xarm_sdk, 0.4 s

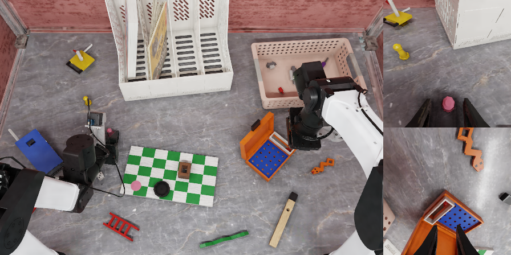R 330 -257 81, 1 3 -100, -100 3 -1, 25. L 369 238 22, 84 -11 -52, -13 -99 0, 42. Camera 12 -6 847, 42 1 -91, 2 -100 -1
right.set_servo_cartesian([329.5, -257.1, 81.0, -179.6, 1.5, -91.5])
right.set_gripper_position(222)
left.set_servo_cartesian([369.2, 238.2, 21.8, -179.9, -58.4, -7.3])
left.set_gripper_position(383)

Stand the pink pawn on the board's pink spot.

right.set_servo_cartesian([329.3, -256.9, 80.7, -179.5, 1.5, -91.5])
right.set_gripper_position(219)
left.set_servo_cartesian([375.4, 235.2, 28.5, -179.7, -60.0, -9.4])
left.set_gripper_position(372)
